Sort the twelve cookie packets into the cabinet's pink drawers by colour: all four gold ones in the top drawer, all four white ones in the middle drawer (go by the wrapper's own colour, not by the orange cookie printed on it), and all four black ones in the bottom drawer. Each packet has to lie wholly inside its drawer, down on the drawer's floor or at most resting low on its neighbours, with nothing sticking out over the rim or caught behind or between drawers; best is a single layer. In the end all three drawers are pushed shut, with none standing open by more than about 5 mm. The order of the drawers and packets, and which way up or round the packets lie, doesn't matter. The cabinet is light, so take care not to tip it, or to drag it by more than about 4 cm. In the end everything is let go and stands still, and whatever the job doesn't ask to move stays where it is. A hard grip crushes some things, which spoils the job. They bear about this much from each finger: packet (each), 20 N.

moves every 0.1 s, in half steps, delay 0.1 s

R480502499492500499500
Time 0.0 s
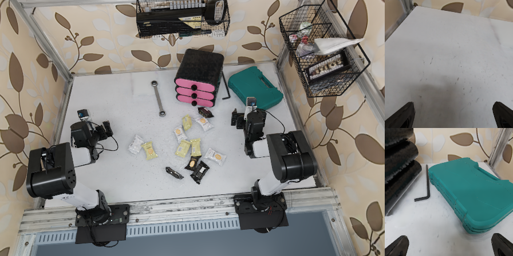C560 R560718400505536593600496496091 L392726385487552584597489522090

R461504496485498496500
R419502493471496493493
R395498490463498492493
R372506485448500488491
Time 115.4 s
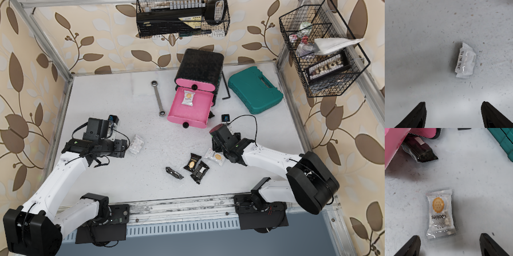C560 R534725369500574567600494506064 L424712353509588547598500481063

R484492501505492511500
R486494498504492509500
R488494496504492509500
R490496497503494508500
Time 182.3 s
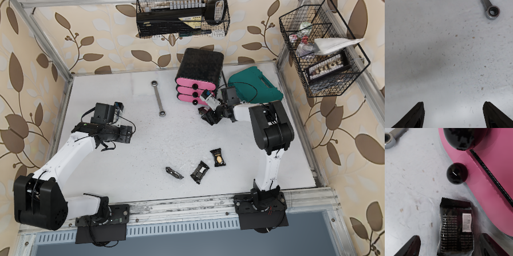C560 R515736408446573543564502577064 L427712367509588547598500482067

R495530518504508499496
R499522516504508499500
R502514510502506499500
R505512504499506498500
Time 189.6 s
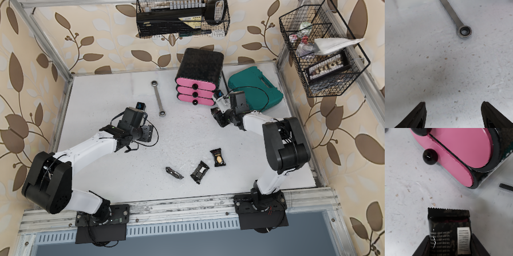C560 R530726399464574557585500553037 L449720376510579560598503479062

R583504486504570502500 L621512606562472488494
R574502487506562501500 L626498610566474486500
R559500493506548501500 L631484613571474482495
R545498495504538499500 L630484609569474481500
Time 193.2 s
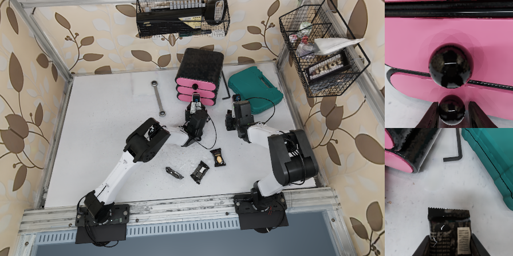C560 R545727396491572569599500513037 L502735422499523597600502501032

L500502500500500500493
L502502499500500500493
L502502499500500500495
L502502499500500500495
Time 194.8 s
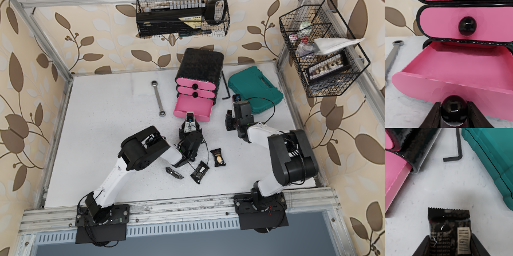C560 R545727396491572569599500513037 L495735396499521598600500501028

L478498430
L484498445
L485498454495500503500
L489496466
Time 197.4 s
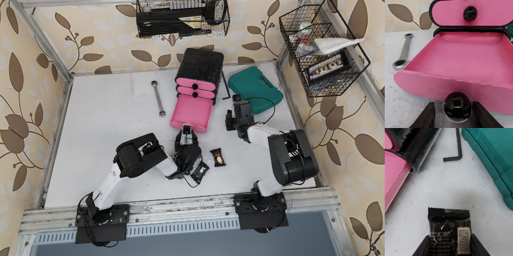C560 R545727396491572569599500513037 L491736382499524597600504500044

L507450478503500493500
L488428469495502493500
L468416464487502495500
R483494504502502499500 L423418471472504498500
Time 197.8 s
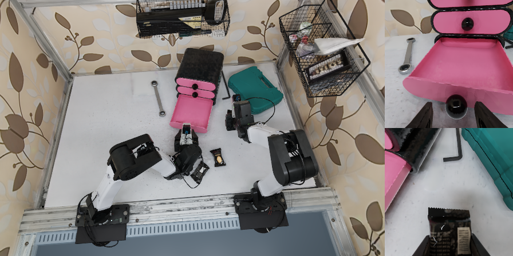C560 R545727396491572569599500513037 L491728379500524597600504499047

R466488507503504498500 L398430476455508502500
R435474519507508495500 L366456479440512505500
R406460529511512495500 L352480474431514509500
R385446542518518495500 L346516462423520512507
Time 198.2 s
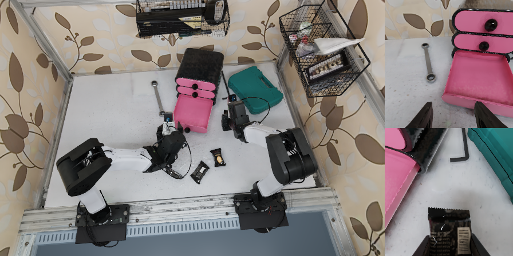C560 R539726396492572569599498513037 L474708378502537593600500498047

R380442545521526492500 L346542452418524516508
R379442543521530492500 L349560445415526515510
R382442544523532491500 L357564439416530513506
R391446540522534489500 L383554441425532508507
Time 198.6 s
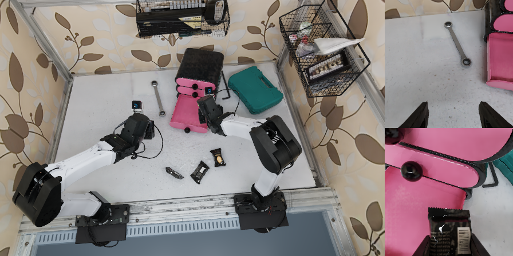C560 R515718403496565576599495509037 L445707375501565576600502497058

R397452538522534489500 L410534448437532500505
R419470527519530489500 L451518458454530498500
R441484520516528489500 L473510468467526494500
R477510509512524489500 L498506477479522495500
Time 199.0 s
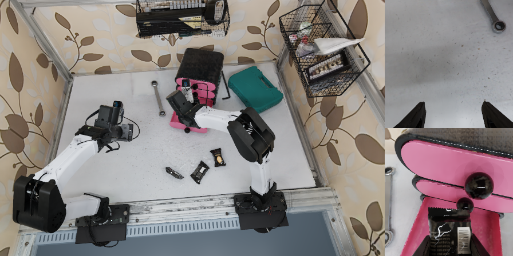C560 R496712409504558582600493500037 L427711370502583556600504491064

R496526508510520490500 L506504488487514495500
R510548510509516491500 L512502496494510495500
R509562520508512494500 L511498502495506493500
R508570529509508496500 L509496506498504494500
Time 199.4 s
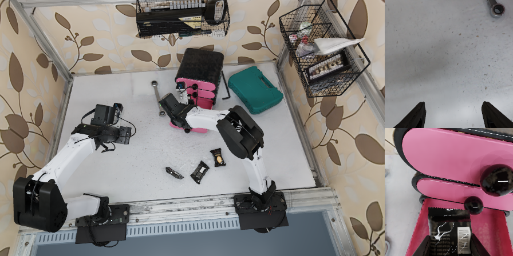C560 R492717411513555583599489492037 L426712367506588548599503483064

R510576535508506497500 L507496507498502494500
R511558536509506499500 L505496507
R510540539507504500500 L503498505
R506522537507502500500
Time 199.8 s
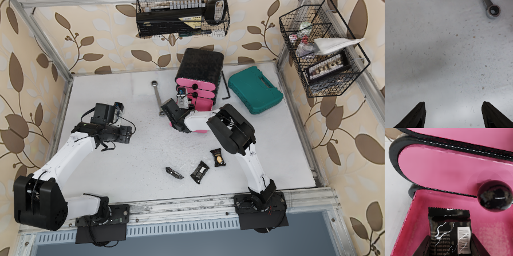C560 R493730415516554583599487490037 L426712367508588547598501482064

R503516535507500500500
R499514537
R496512537
R493502529
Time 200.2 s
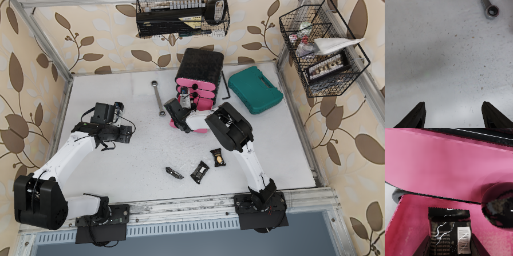C560 R496734419517553583598487489037 L427712367509588547598500481064

R491494521
R489492512
R490494510
R491496509503500500514
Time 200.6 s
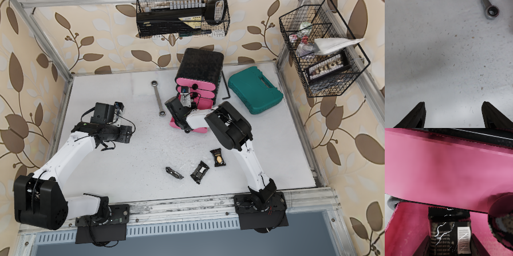C560 R496734421516553583599487489037 L427712367509588547598500481064

R491496509503500500511
R493498507503500500506
R497500502
hold
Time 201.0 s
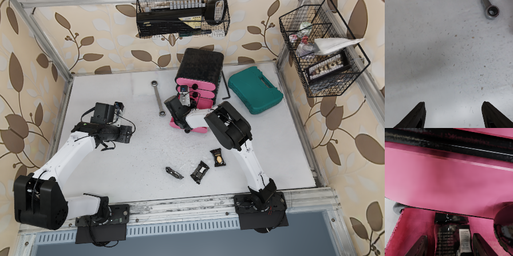C560 R495733422516552584599488489048 L427712367509588547598500481064

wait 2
R498486487
R496472473
R496448459
R493422444
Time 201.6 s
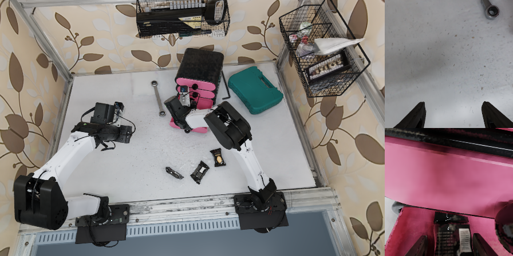C560 R495734422516552584599487489048 L427712367509588547598500481064

R496396425
R503382414502500503500
R533408394498496504500
R559442378495494503500
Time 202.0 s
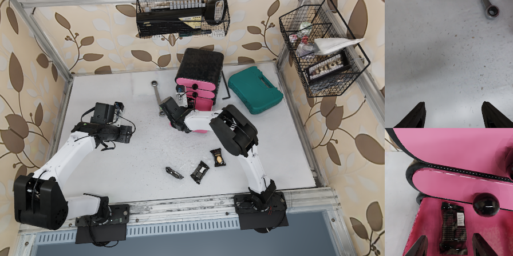C560 R492721412513552585599488491048 L427712367509588547598500481064

R579472362491490501500
R581482358491486504500
R577484356491482509500
R573486356489480512500
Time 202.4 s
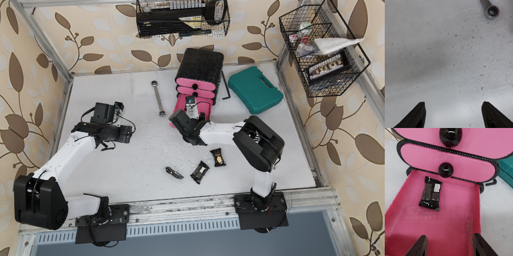C560 R504716391509555583599487498048 L427712367509588547598500481064

R571496357489478512500
R573508356488478511500
R575530357487478509510
R576546358485480506510
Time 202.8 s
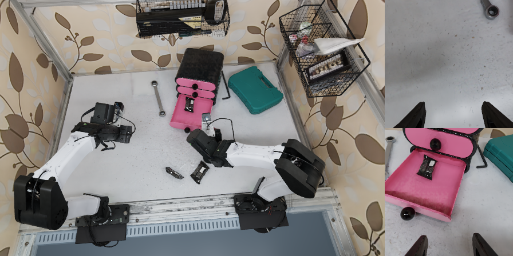C560 R514714372498556583599492508048 L427712367509588547598500481064

R572554376485484503512
R568558391484488501507
R560550421487494499506
R555542442490500497500
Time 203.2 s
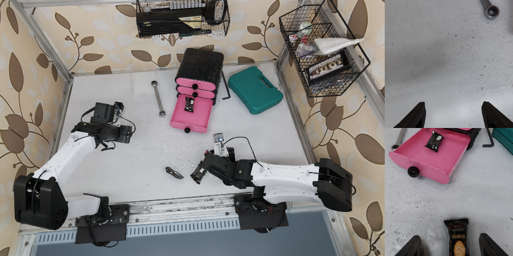C560 R523720350482560578597499523064 L427712367509588547598500481064

R544530469495504496500
R534520486498506494500
R529514497500506493500
R523510498501504494500
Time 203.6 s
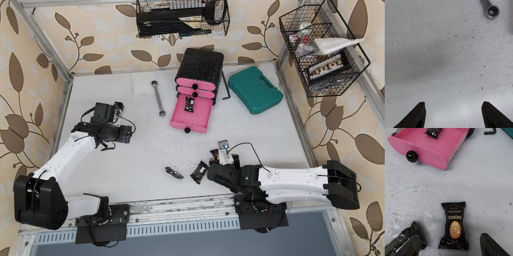C560 R527722345480562576597501524065 L427712367509588547598500481064

R520510498
R520508498
R518508497
R510504498
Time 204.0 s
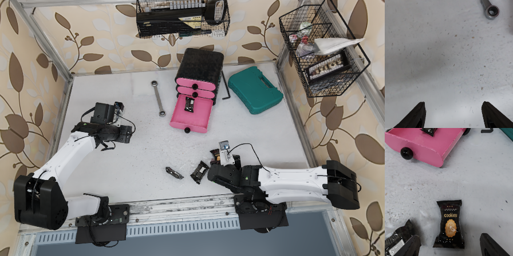C560 R529724345483563576597499523065 L427712367509588547598500481064

R504502499
hold
hold
hold
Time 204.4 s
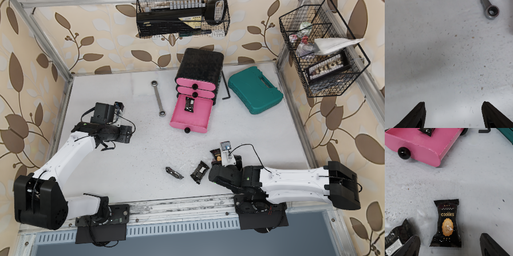C560 R530724345483562576597499522065 L427712367509588547598500481064

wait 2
R497518507500504500500
R496536512500508500500
R495554521500510503500
R488556528500510507500
R480544531502506513500
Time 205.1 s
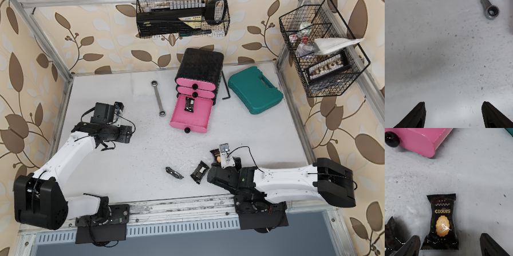C560 R531730345488564576598494521065 L427712367509588547598500481064

R467532530503500515500
R462522526503496518495
R469522519500494514495
R477518509499494508493
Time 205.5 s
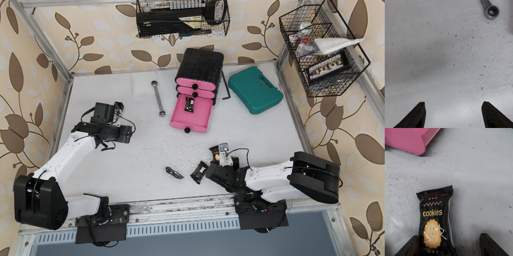C560 R531737350491562578599496514063 L427712367509588547598500481064

R486514500495492503494
R489510498494494502493
R487502499496494505494
R488500501496496505493
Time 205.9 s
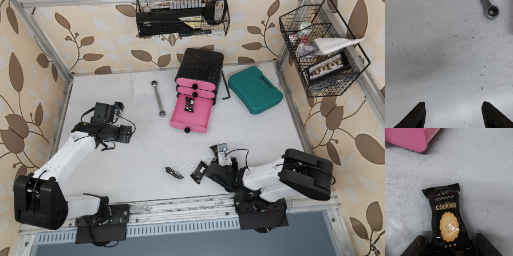C560 R530739351490562578599496516054 L427712367509588547598500481064

R488500501498496504495
R491500501498498504494
R493500500
R496500501500498503495
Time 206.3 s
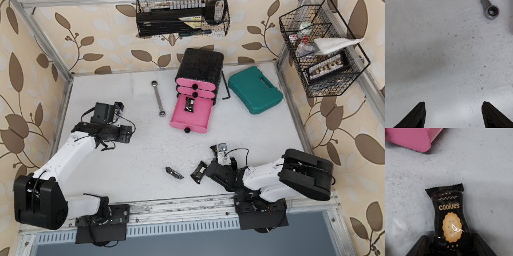C560 R529740351488563577598498517047 L427712367509588547598500481064

hold
R500500500500500500495
hold
R502500499499502498494
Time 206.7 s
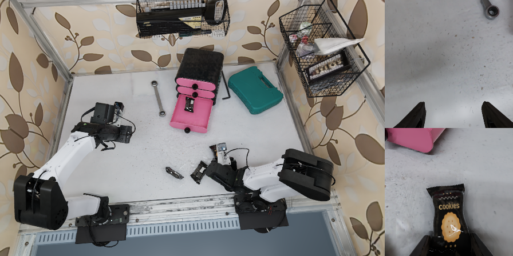C560 R528740351487563577598499518041 L427712367509588547598500481064

hold
R502500499499500498494
hold
hold
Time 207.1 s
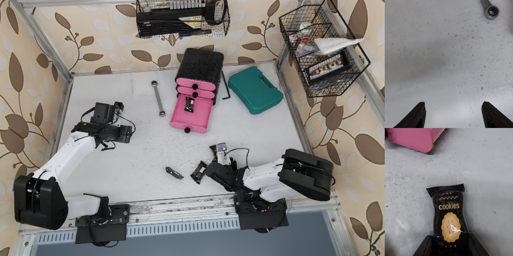C560 R528740351487563577598499518036 L427712367509588547598500481064

R502498499
R500488500500500500507
R500478500
R498462501
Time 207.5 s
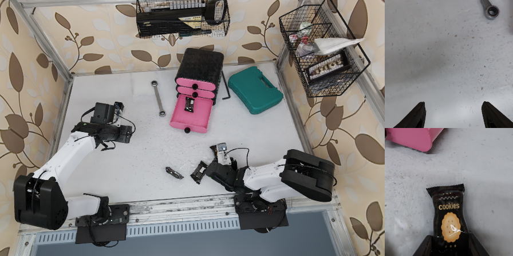C560 R529739350487563576598498518036 L427712367509588547598500481064

R497450502
R500438500
R504430499
R509442496497500492500
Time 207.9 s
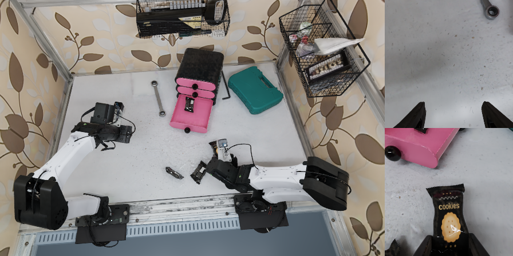C560 R527729351485561577598502518036 L427712367509588547598500481064

R511456495496500491500
R514484495495500489500
R512498496497502492500
R506500498
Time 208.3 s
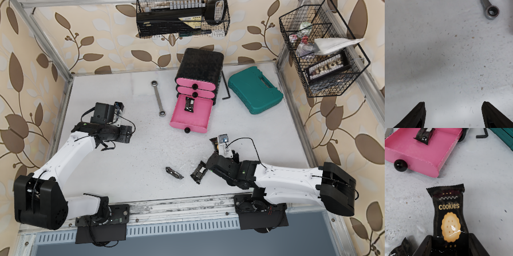C560 R528722351486562577598500518036 L427712367509588547598500481064

hold
R497494502
R495492503
R495492503
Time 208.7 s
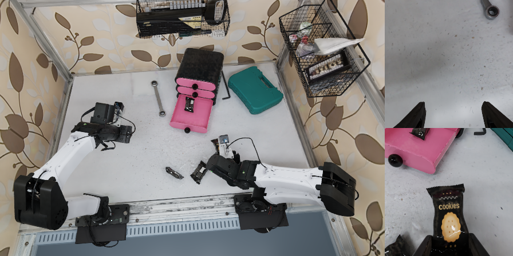C560 R529723350488564576598497518036 L427712367509588547598500481064

R495492503
R495494503
R497496502
R497496502
